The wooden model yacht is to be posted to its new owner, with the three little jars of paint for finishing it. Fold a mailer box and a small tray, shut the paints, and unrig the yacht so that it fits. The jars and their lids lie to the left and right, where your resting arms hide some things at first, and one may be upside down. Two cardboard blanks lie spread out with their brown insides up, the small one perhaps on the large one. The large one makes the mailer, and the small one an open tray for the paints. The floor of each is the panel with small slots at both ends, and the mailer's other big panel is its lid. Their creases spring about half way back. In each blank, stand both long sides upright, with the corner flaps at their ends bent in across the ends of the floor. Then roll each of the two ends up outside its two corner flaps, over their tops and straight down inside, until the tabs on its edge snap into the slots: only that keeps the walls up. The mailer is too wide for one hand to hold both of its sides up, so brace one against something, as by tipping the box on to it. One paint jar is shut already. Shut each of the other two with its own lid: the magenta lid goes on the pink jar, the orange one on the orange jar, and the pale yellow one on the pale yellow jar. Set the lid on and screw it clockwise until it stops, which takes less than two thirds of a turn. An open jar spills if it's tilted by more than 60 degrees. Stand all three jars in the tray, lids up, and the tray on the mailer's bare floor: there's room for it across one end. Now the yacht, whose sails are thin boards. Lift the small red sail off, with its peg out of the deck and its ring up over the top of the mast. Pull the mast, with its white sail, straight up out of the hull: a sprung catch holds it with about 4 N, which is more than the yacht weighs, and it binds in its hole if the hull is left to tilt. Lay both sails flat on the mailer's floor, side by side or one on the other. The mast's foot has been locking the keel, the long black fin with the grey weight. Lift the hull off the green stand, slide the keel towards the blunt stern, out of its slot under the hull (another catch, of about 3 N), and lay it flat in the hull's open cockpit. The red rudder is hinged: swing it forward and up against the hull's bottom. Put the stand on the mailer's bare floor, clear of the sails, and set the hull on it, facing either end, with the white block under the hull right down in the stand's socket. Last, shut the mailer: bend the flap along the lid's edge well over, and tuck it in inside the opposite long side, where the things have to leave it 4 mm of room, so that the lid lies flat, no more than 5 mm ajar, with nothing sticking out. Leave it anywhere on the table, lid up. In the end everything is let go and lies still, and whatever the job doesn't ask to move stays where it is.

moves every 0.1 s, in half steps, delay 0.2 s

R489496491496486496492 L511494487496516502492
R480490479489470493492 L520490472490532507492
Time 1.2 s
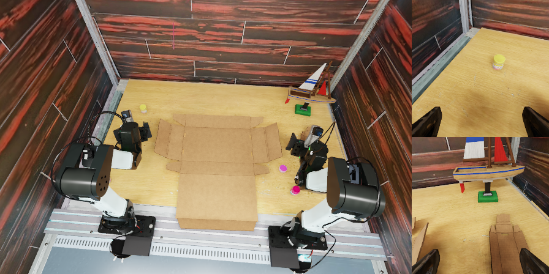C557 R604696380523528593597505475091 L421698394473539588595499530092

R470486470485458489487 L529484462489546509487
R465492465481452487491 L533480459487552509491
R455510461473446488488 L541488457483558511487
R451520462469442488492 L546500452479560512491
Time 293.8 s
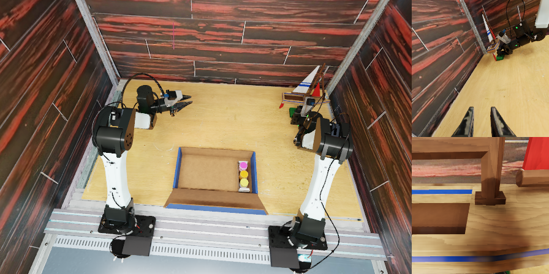C557 R616711433510519598600500490019 L486677415596501527524542413019

R363474472506440502490
R363474468506440502490
R363476466504438502490
R363476464504438502490
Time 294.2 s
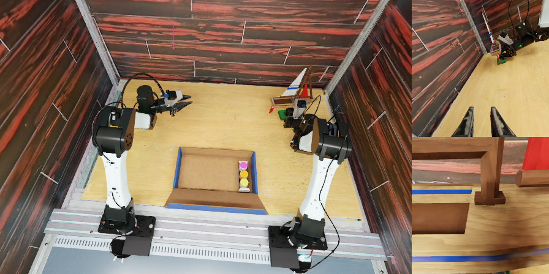C557 R601711430488519598599500512020 L486677415596501527524542413019

R365478462504438502490
R367482460504440502490
R368486456504440502490
R370488454502440504490
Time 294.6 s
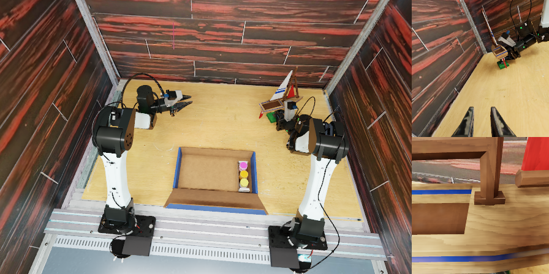C557 R586711427466518592594500534020 L486677415596501527524542413019

R372488454502440504490
R374492452502442504490
R378494453500442502490
R380502453500442502490
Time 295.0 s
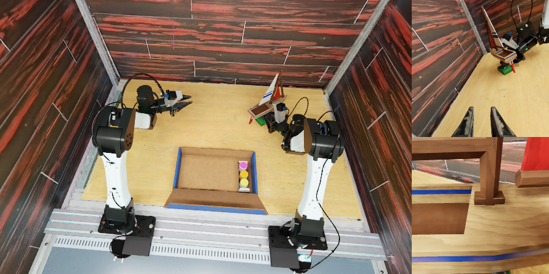C557 R570711423446517582584501555020 L486677415596501527524542413019

R382510453500442502490
R413510461500456504490
R417514460498458502490
R412518457496456502490
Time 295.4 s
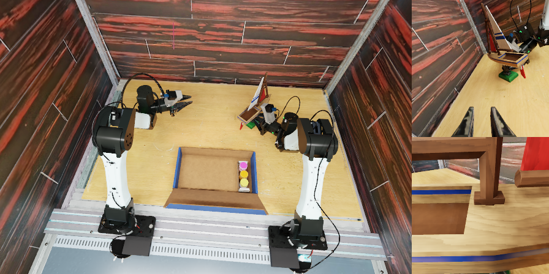C557 R555711419429516568569500572019 L486677415596501527524542413019

R396520452496448502490
R384522447494444502490
R381524441492442503490
R385524439490444501490
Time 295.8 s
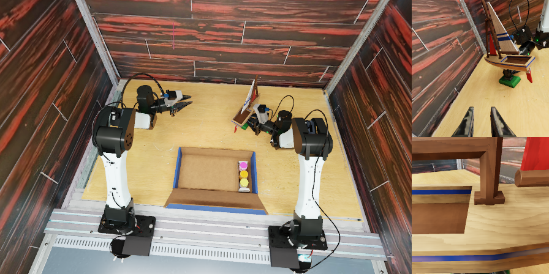C557 R545711417418514556556497583020 L486677415596501527524542413019

R391524436488444501490
R393526436488444501490
R401526437486446501490
R409526439486450501490
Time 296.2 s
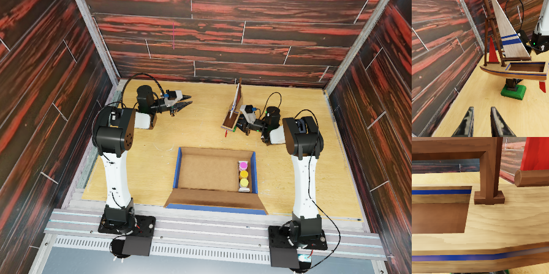C557 R529711413408514536536496593020 L486677415596501527524542413019

R423524442486456501490 L522498504500512500500
R436520445486462501490 L545498511500526500500
R456506451486472501490 L561498515500536502500
R473494458484480501490 L575504506496544502500
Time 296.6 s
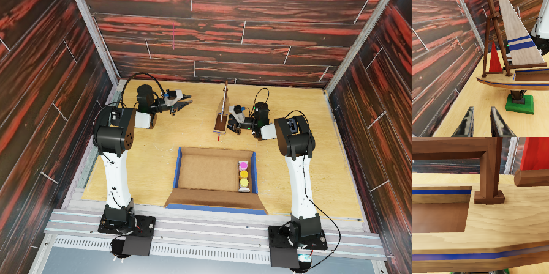C557 R517711410403515518517495598020 L486676416597501526523543413019

R483494463486484501490 L576508496492548503500
R487496465486486501490 L568512495492546503500
R487496465486486501490 L547514490492536503500
R487496465486486501490 L539514485490524503500
